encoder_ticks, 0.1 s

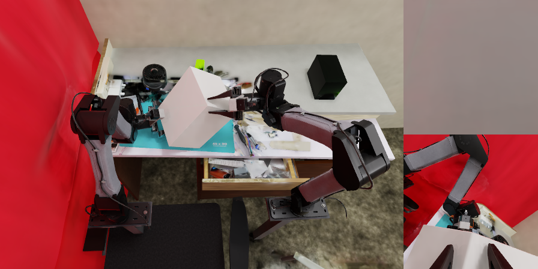R joints 25 84 48 27 -67 -49, 263 -12 259, -4 100 -5, 77 6 64, 38. L joints -3 121 40 60 72 43, 360 134 57, 23 -96 -13, -91 -17 -37, 92. Camera -191 45 861, 50 -3 -86, -4 -100 1
2330,3001,2595,2359,1287,1494,38,2010,3420,2504,2729,2866,2533,92

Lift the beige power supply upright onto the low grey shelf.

2315,3002,2573,2309,1306,1511,37,1967,3423,2559,2751,2886,2514,91
